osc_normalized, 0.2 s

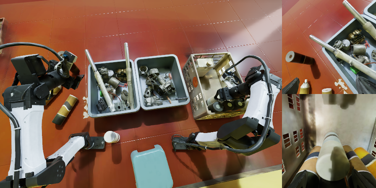R 245 -465 183, 12 3 -99, 13 -99 -1, 68. L 311 312 327, 75 -16 -64, -46 -83 -32, 88. Camera 6 4 818, 37 -2 -93, 1 -100 2

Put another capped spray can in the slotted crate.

[0.013, 0.106, 0.173, -0.008, -0.029, 0.036, -0.92, 0.000, 0.000, 0.000, 0.000, 0.000, 0.000, -0.92]
